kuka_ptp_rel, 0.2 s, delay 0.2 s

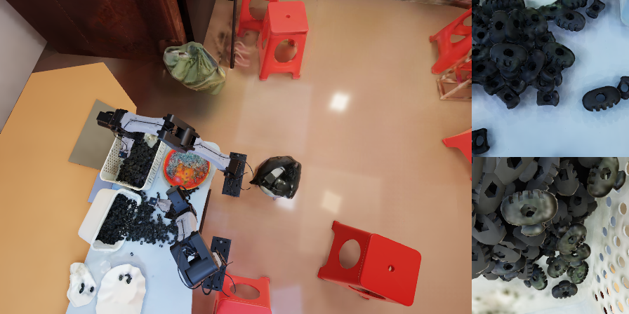R joints -7 131 115 -64 5 -90, 483 -271 66, 16 -10 -98, 98 -12 17, 34. L joints -49 94 34 1 -30 -37, 279 8 6, 67 -1 -74, -6 -100 -3, 9. Camera -53 49 1115, 5 -29 -96, -98 -19 0

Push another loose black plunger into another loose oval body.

R: PTP_REL {A1 3.00, A2 -3.05, A3 -1.85, A4 -1.71, A5 0.24, A6 2.84}
R: GRIP(34.7)
L: PTP_REL {A1 3.22, A2 -5.46, A3 0.73, A4 -4.11, A5 3.28, A6 -3.55}
L: GRIP(0.0)
